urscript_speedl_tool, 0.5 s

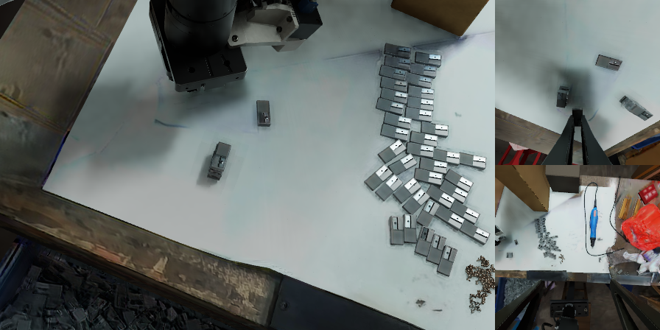R 418 387 159, 14 89 44, 95 -1 -30, 93. L 45 662 365, 2 100 1, 29 0 -96, 12. Camera 699, 14 91 38, 99 -15 0

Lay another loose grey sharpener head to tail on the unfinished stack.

speedl(in_tool([0.000, 0.000, 0.000, 0.00, 0.00, 0.00]), a=5) # right
rq_move(0) # right
speedl(in_tool([0.019, -0.028, 0.000, -0.02, 0.03, 0.20]), a=5) # left
rq_move(255) # left
